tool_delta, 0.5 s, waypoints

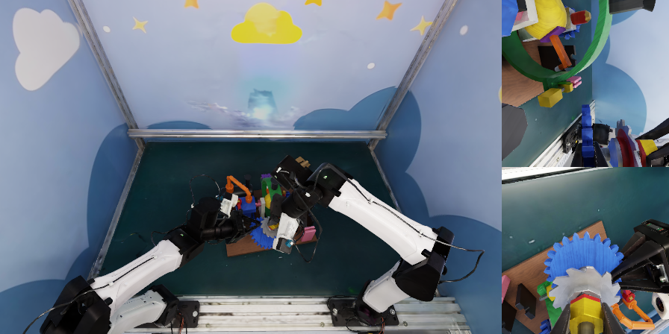R 79 643 323, -39 92 0, -90 -38 20, 25. L 26 694 344, 88 36 30, 38 -93 0, 8. Camera 879, 1 77 64, 100 -2 0

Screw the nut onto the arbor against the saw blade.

R499501500500500535486 L511499494502522499492
